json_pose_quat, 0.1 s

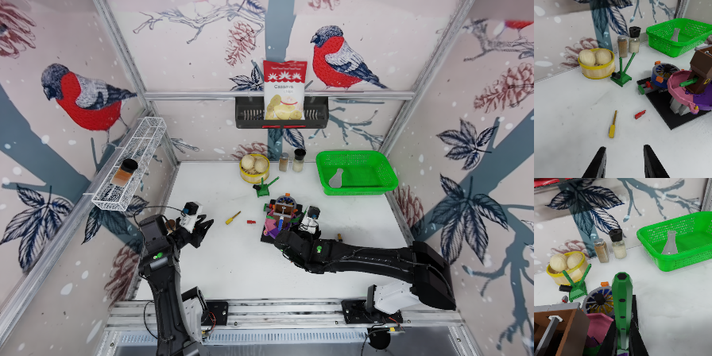R 273 -72 207, 95 -17 -25, -22 -96 -17, 10. L 250 276 228, 76 -53 -37, -58 -82 -1, 31. Camera -127 74 901, 65 -1 -76, -1 -100 1
{"right": {"position": [0.273, -0.072, 0.207], "rotation": [0.000, -0.778, 0.142, -0.612], "gripper": 0.010}, "left": {"position": [0.250, 0.276, 0.228], "rotation": [0.165, 0.789, -0.253, 0.534], "gripper": 0.031}}

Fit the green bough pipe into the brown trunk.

{"right": {"position": [0.275, -0.064, 0.206], "rotation": [0.011, -0.776, 0.149, -0.613], "gripper": 0.000}, "left": {"rotation": [0.166, 0.789, -0.254, 0.535], "gripper": 0.030}}
